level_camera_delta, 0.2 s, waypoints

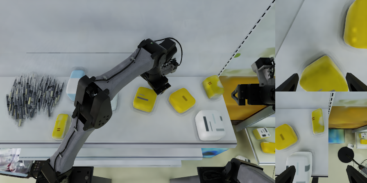R 390 514 275, -2 88 47, 100 1 1, 91. L 79 629 381, 14 99 7, 57 -2 -82, 84. Camera 715, 0 87 49, 100 0 0

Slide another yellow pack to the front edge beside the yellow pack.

R500500500500500500501 L508514504503501495499
